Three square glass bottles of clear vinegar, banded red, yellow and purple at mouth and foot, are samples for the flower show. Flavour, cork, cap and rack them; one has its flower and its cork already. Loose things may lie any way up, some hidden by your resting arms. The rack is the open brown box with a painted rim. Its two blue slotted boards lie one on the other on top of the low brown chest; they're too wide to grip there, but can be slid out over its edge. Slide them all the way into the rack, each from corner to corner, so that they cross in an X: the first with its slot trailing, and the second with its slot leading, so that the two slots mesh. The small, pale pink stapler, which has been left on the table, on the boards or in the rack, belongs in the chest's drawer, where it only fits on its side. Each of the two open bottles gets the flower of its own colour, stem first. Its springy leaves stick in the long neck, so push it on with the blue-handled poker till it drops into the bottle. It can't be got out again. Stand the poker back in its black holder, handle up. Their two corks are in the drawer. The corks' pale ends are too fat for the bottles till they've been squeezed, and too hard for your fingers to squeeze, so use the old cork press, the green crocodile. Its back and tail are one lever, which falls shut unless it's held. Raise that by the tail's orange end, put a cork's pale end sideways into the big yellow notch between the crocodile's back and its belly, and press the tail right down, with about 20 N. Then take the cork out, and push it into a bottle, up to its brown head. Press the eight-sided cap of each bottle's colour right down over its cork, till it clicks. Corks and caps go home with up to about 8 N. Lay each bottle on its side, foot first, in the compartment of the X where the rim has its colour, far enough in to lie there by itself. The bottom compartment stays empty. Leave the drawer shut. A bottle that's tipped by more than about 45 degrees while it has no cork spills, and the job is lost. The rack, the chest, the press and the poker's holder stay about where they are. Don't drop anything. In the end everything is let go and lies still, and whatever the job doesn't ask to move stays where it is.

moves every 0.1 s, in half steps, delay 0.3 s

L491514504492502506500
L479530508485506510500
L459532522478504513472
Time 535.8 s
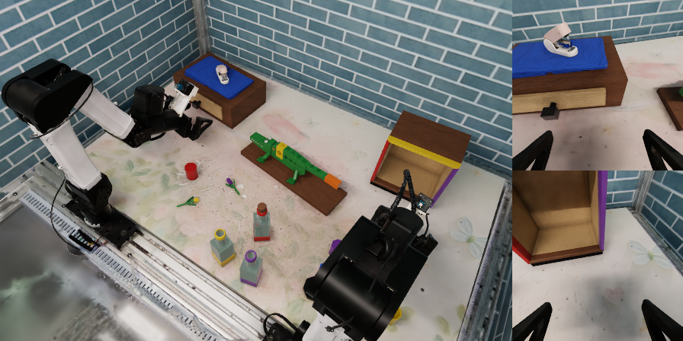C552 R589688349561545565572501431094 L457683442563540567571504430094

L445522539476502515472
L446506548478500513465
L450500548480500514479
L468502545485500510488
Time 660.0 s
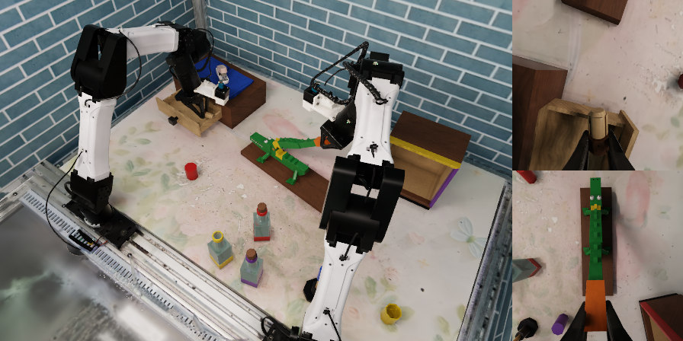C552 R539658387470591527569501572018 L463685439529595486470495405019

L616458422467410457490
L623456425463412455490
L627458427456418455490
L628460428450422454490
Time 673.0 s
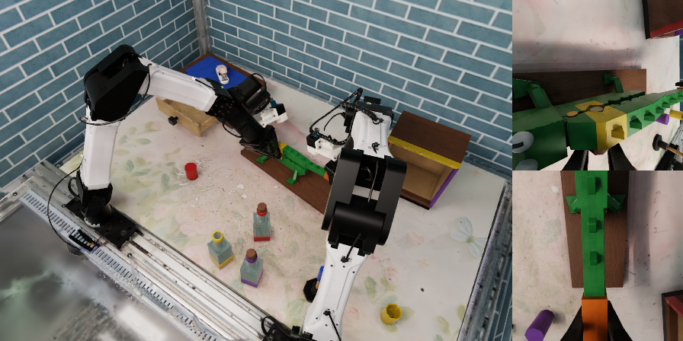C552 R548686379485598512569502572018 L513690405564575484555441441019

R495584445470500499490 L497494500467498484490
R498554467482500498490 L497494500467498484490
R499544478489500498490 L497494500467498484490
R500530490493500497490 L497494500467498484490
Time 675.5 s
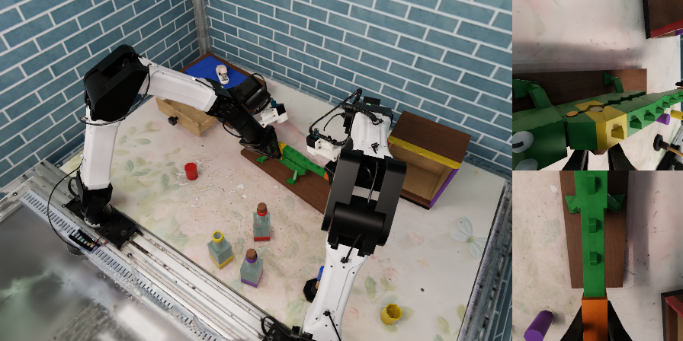C552 R548686379485598513570501572018 L513690405563576485555442440020

R520656353413500491490
R520660348413500491490
R510670353417500493490
R500682355420498495490
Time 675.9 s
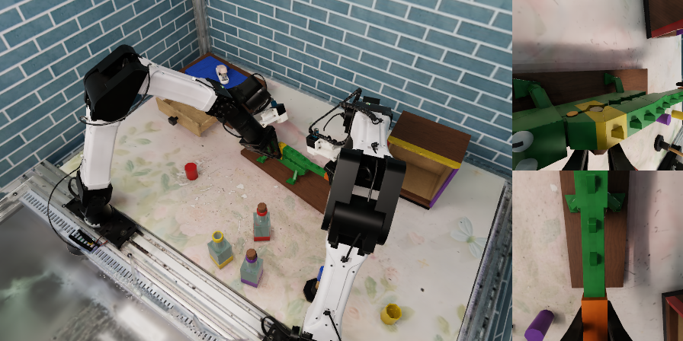C552 R548686379485598511569502572018 L513690405563576485555442440020

R494688347420498498490
R490694340417496500490
R490690340417496500490 L500500497495500496490
R490686340417496500490 L502498496495500496490
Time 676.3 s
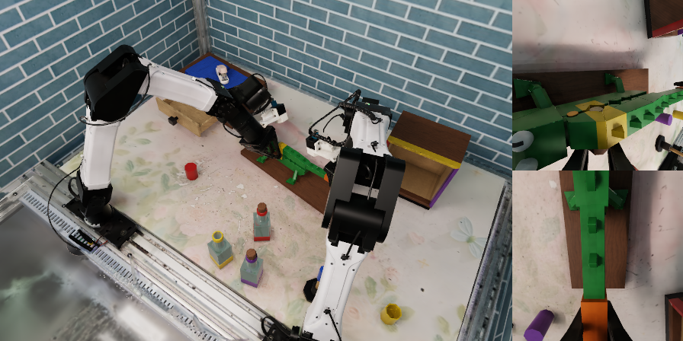C552 R548688378485598510569503572018 L513690405563577486555443439020

R490682340417498500490 L502498496494500495490
R490682340417498500490 L502498496494500495490
R490680340417496500490 L502498496492500496490
R490680340417496500490 L502498496492500496490
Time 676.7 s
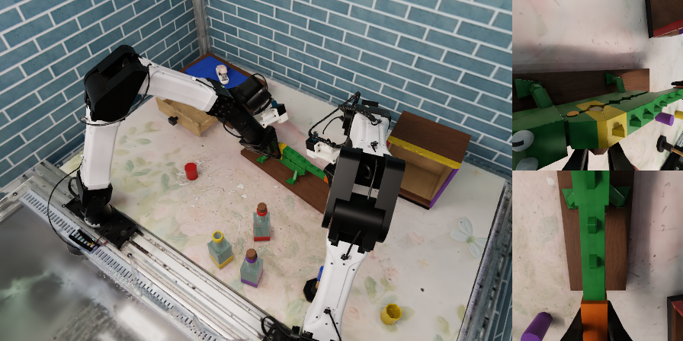C552 R548689378485598509569503572018 L512690406562577486556444439020

R489668353424498500490 L502498496494500495490
R489658363430498501490 L502498496494500495490
R489628388444498501490 L502498496492500496490
R489600412457498501490 L502498496492500496490
R493568439471500501490 L502498496492500496490
R494536465484500502490 L502498496492500496490
R497526478490500500490 L502498496492500496490
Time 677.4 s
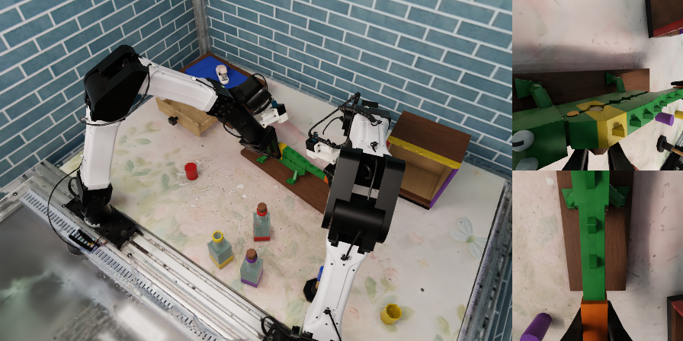C552 R548689378486598510569502572018 L512690406562577486556444439020

R500510490496500501490 L502498496494500495490
R501504494499502498490 L502498496494500495490
R502498499502500499490 L502498496492500496490
L502498496492500496490
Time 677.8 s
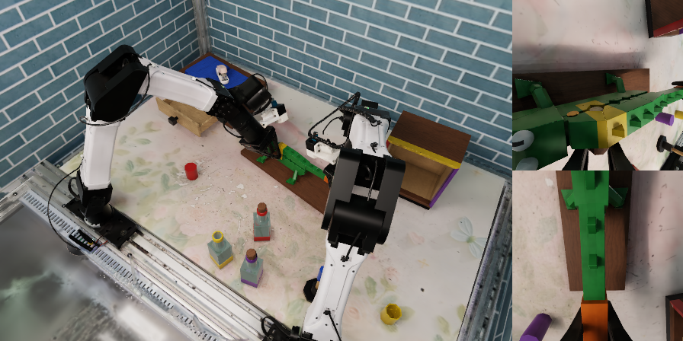C552 R548689378486598511569502572018 L512690406562577486556444439020

L502500496492500496490
L502498496494500495490
L502498496494500495490
L502498496494500495490
L502500496492500496490
L502500496492500496490
L502498496494500495490
L502498496494500495490
L502498496494500495490
L502500496492500496490
L502498496494500495490
L502498496494500495490
R496482488497502502507 L502500496492500496490
R489466478491502504500 L502500496492500496490
R480432485495502511500 L502498496494500495490
R470402492499502516500 L502500496495500496490
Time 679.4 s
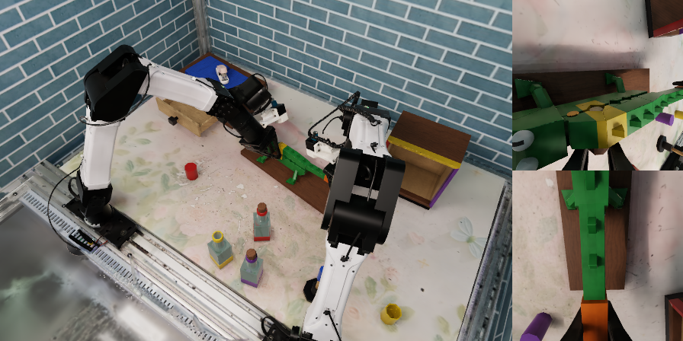C552 R548689378487598511569501572018 L512690406562577486556444439020

R459380507510502525500
R452372519519502530500
R450382526523502533500 L496496501
R449392532525502529500 L495488506504496502490
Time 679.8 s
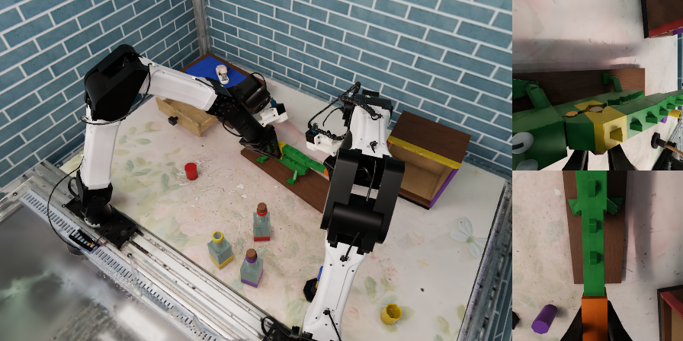C552 R547681379486598511570502572018 L513689405564574482554439441020

R461416528522500521500 L484488494506496501490
R475436523518500514500 L475486479507496500490
R486458512511500512500 L454490456502498503490
R493470505507500510500 L439494442497498510490
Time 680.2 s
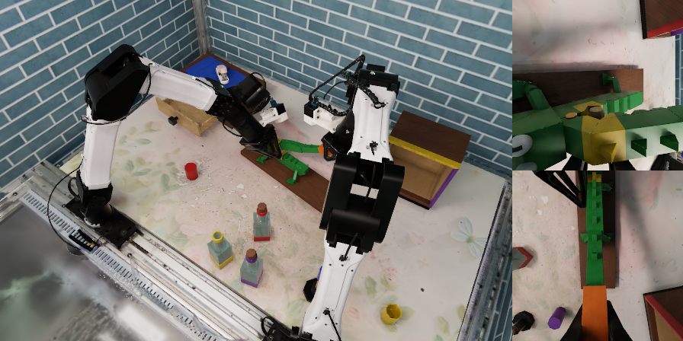C552 R541664386475594523570501572018 L513689405565574482553438442020

R496476501507500507500 L427484422478500518490
R497478500506502505500 L422472411463500524490
R499478498506502505500 L416440395445498529490
R500478500506502505500 L407420377431496537490
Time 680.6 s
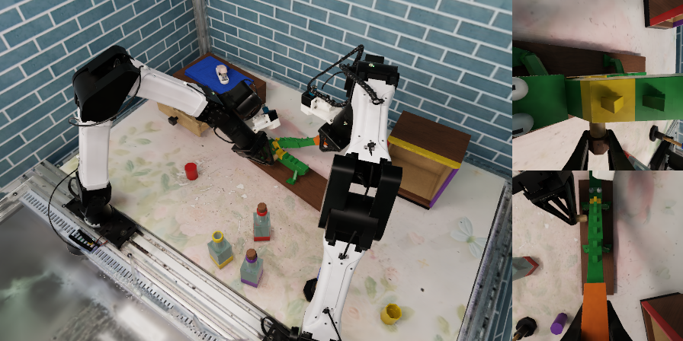C552 R539661387472593525569501572018 L506691399564574479555438444020

R499480498506500505500 L408410364424494545490
R499480498505500504500 L412402359420492550490
R497482500505500504500 L423398361419490552490
R497482500 L429392366421488554490
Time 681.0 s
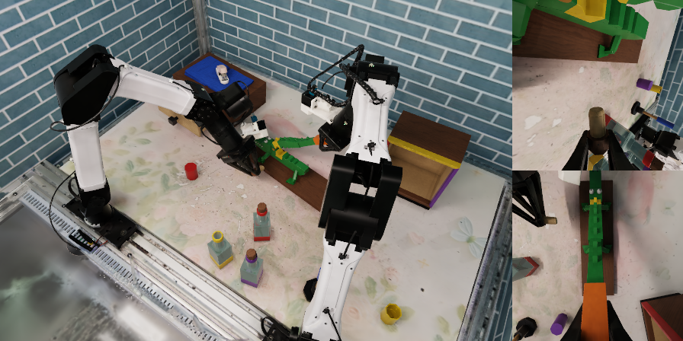C552 R539661387472592525569502572018 L495684383554573458564432465020

R498486497 L434394370421486558490
R499488496 L438396372419486562490
R501490494 L442406374420488567490
R503490493 L445414377421490571490
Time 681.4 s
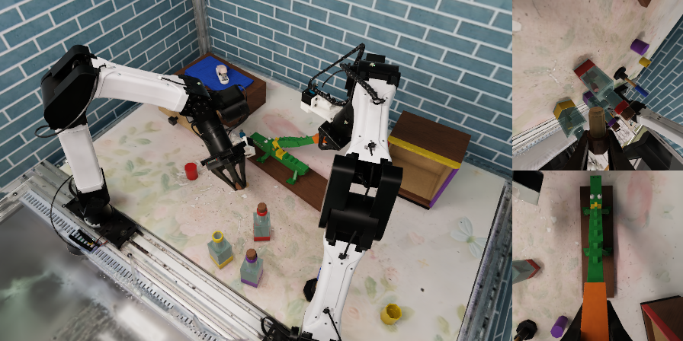C552 R538660388470592527569502572018 L488674366542565436578438490020

R503492493 L447434391428494571490
R503492493 L448452402434496569490
R503492493 L453484430446500563490
R503492493 L461510452456502556490
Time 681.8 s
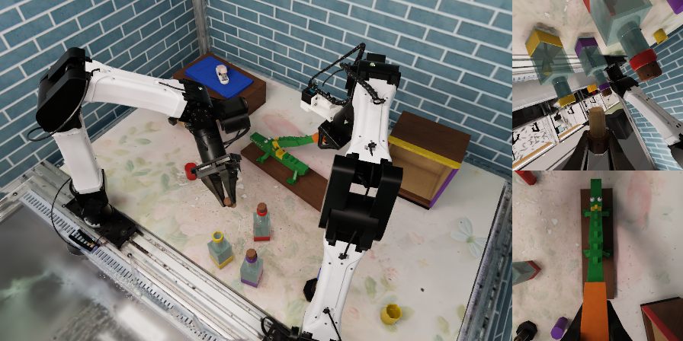C552 R538660388469591527569502572018 L482665348530547417592463512020

R503494493 L474528474473502541490
R503494493 L473540483486502532490
R503494493 L475522486493502522490
R503494493 L479504488496502515490
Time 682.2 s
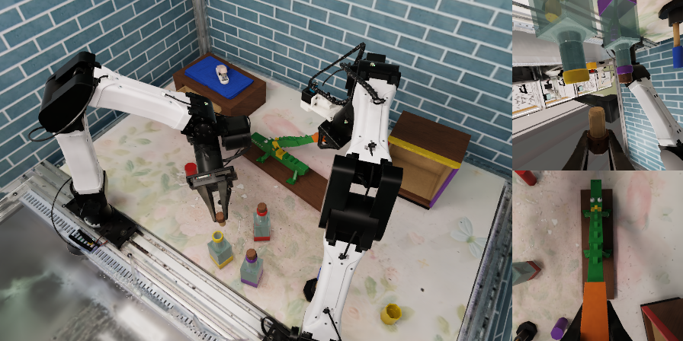C552 R538660388469591527569502572018 L479664339521532408598488518020

R503494493 L483496490495502513490
R504496492 L482496488495502513490
R505496494 L482496488495502513490
R505498494 L482496488496502515490
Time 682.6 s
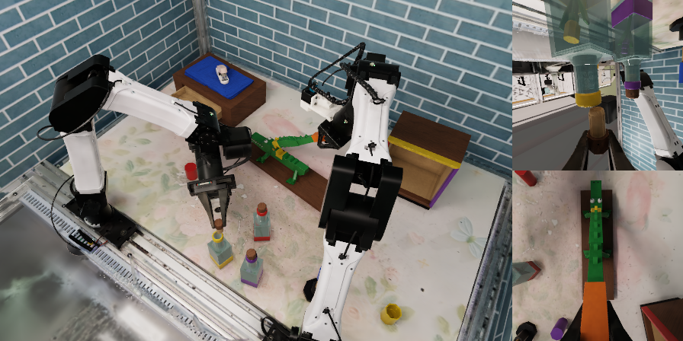C552 R538660389469591528569502572018 L478668338519531407598494518020

R505498494 L481496491496502515490
R505498494 L484496494496500512490
R505498494 L488496496497500510490
R505498494 L493498497497500507490
R504498495 L496496498
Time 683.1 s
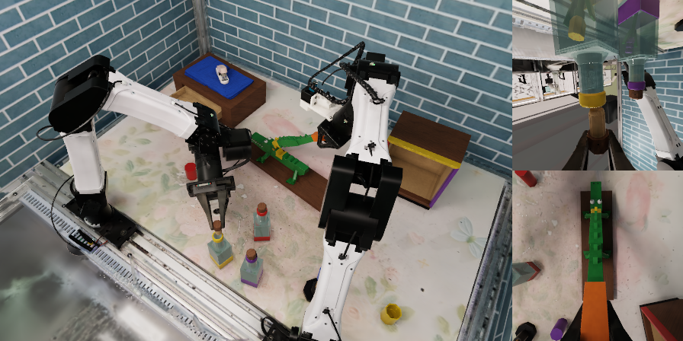C552 R538659389469591528569501572018 L477668337517530406598496517020

R504498495
R504498495
R504498495
R502498496
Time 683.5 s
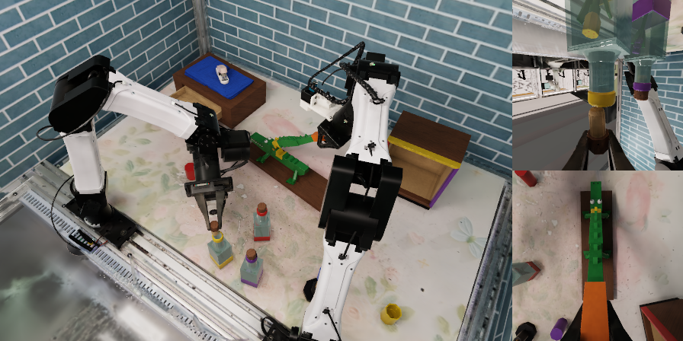C552 R538659389469591528569501572018 L475668337516530406599501517020

hold
hold
hold
hold
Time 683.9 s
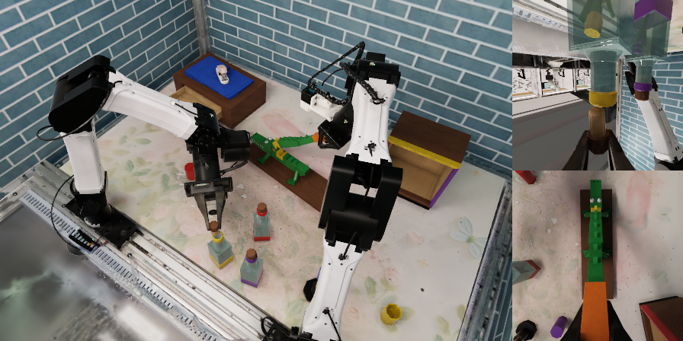C552 R538659388470591527569501572018 L475668337516530406599501517020

L507502503507500495490
L510508503511498495490
L510508503513500494490
L507508503513500494490
L502508503513500494490
L501508504511500495490
L501506504511500495490
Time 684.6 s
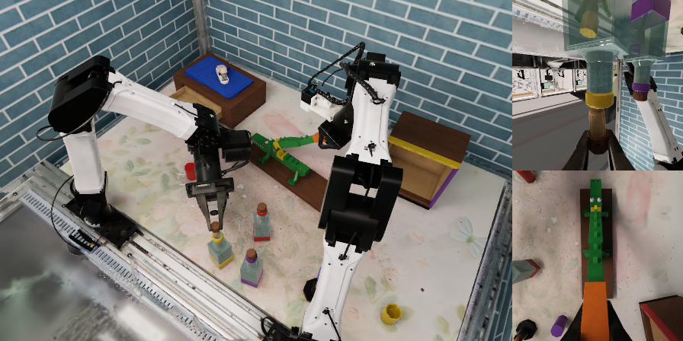C552 R538659388470592527569501572018 L476668336516530406598501517020

L499508506509500496490
L499508506509500496490
L499508506509500496490
L500506503509500496490
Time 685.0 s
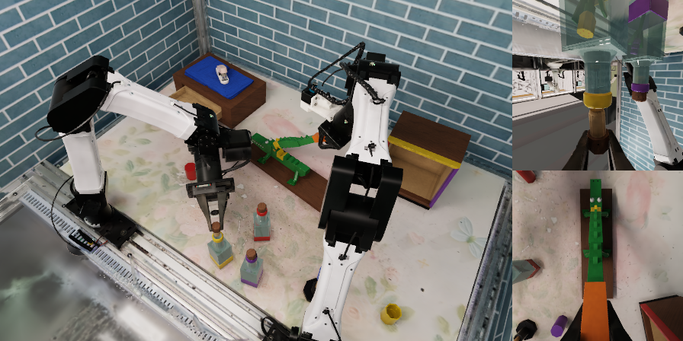C552 R538659388470592527569501572018 L476668336516531406598500517020

L500504503505500497490
L500504503
hold
hold
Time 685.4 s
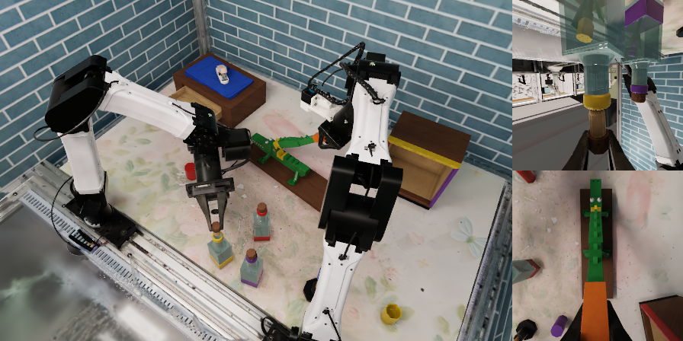C552 R538659388470592527569501572018 L476669337517534407598498517020

hold
L501504502
L503508500502500499490
L502512499
L500514500
L500512500
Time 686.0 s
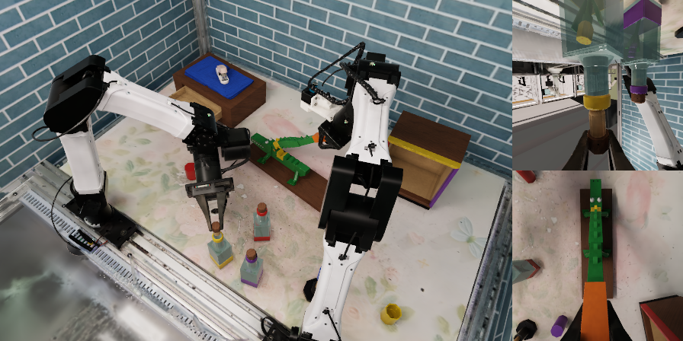C552 R538659388470592527569501572018 L476669337517534408598498517020

L500512500
L500512500
L498512501
L498514501
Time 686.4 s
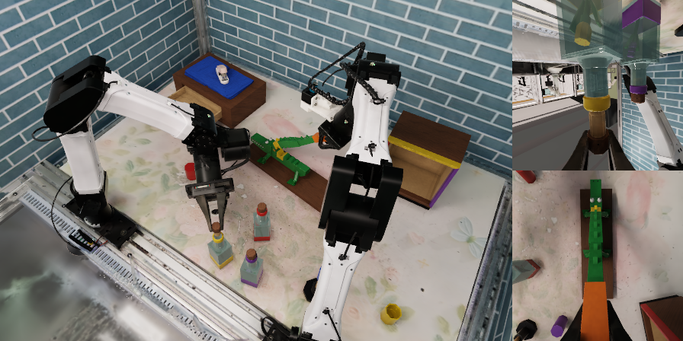C552 R538659388470591527569501572018 L476669337517533407598497517019

L500512503
L500512503
L500512503
L500512503
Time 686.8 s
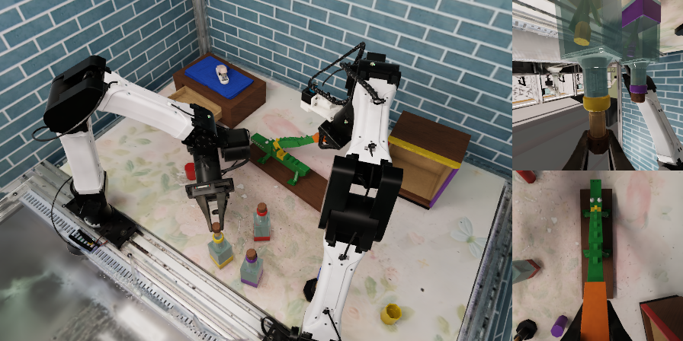C552 R538659388470591527569501572018 L476669337518533407598496517019

L500512503
L498512501
L498510501
L498510501
L498510501
L498510501
L498510501
L498510501
L498510501
L498510501
L498510501
L496494501500500507490
L493480500501500512490
L498458501501496512490
L507436503500492510490
L514416502496484501490
L520398500495478489490
L520422498492480481490
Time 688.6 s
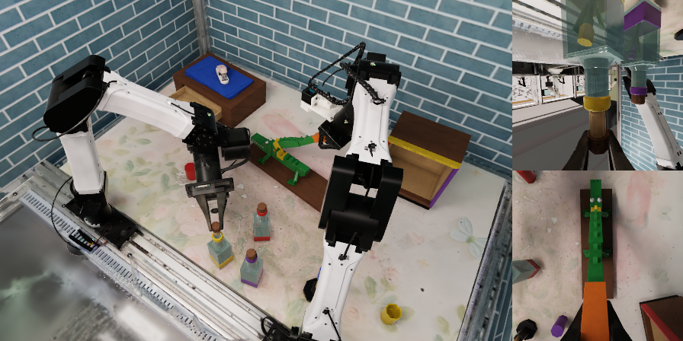C552 R538659388470591527569501572018 L476669337517536408598500518019

L513464494489484481490
L504504492486492490490
L501516492487496492490
L503496490487500492490
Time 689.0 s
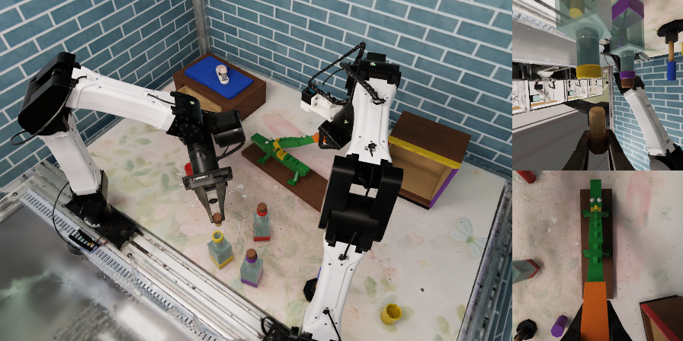C552 R538659388470591527569501572018 L477663338526540412596497527019

L500490490487502492490
L500484490489502495490
L499486491490504497490
L497486492493502497490
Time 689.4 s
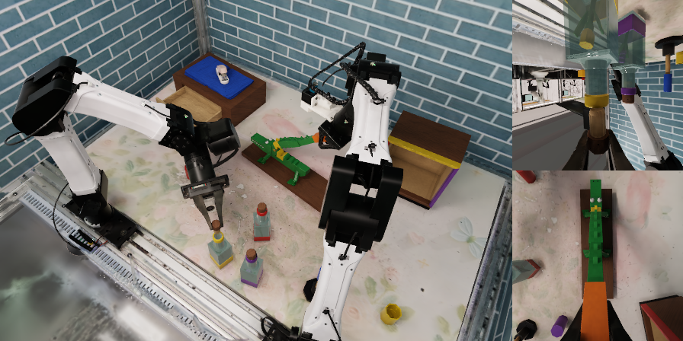C552 R538659388470591527569501572018 L476669338530539413595498532019

L497486492493502497490
L497486492493504497490
L495486493494504499490
L495486493494504499490
